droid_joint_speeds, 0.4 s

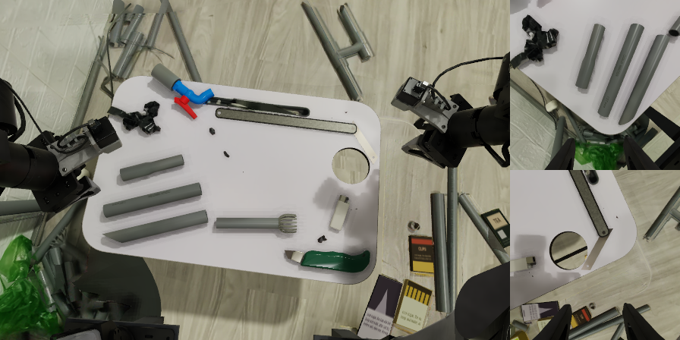R joints -17 112 97 -69 -23 -77, 397 -276 127, 18 37 -91, 88 -48 -2, 50. L joints 17 87 77 -75 15 69, 276 277 160, 13 -21 -97, -79 -61 3, 48. Camera 153 -6 759, 25 1 -97, 7 -100 0

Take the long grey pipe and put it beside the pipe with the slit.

[0.00, 0.00, 0.00, 0.00, 0.00, 0.00, 0.45, 0.00, 0.00, 0.00, 0.00, 0.00, 0.00, 0.47]
